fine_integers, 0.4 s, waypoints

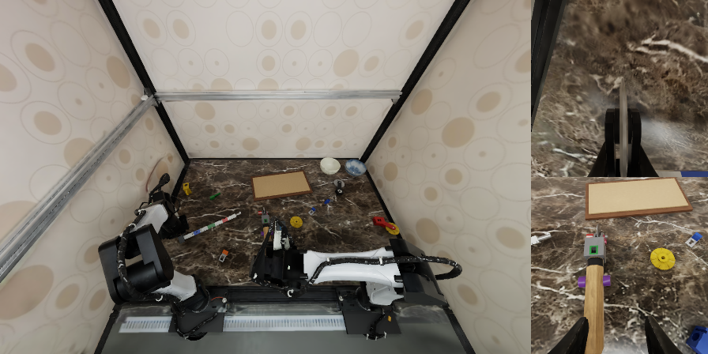R 170 13 140, 75 4 -66, 4 -100 -1, 50. L 241 437 54, 6 10 -99, 46 -88 -6, 20. Camera -55 64 799, 63 -1 -77, -1 -100 0
17035,1298,13994,-28365,-485,-12824,4960,24083,43723,5375,-29722,-7260,-1303,2017

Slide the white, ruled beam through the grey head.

15527,3353,11147,-29215,-1292,-11184,4980,24599,43926,6550,-29631,-7239,-1903,0
